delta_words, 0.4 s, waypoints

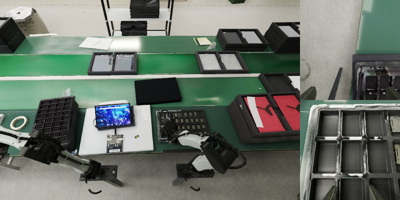R 131 961 417, -2 78 63, 100 0 4, 40. L -700 781 223, -29 96 -5, -15 1 99, 88. Camera 990, 1 83 55, 100 -1 0

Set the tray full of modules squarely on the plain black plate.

R right 2 down 6 away 4 tipaway 2 cw 1 close 15 L down 1 tipaway 0 open 1
